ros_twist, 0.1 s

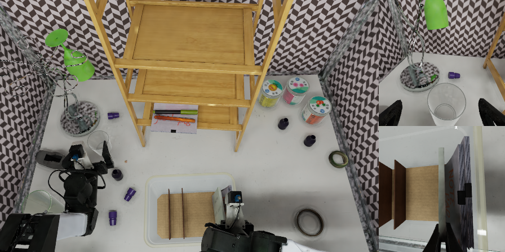R 131 -98 116, 47 16 -87, 2 -98 -17, 8. L 375 316 125, 98 14 -14, 14 -99 2, 95. Camera 15 -3 941, 47 0 -88, -2 -100 -1

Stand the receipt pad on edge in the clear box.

right_twist: {linear: {x: 0.000, y: -0.013, z: -0.010}, angular: {x: 0.00, y: 0.00, z: 0.00}}
right_gripper: {position: 0.004}
left_twist: {linear: {x: 0.000, y: 0.000, z: 0.000}, angular: {x: 0.00, y: 0.00, z: 0.00}}
left_gripper: {position: 0.095}
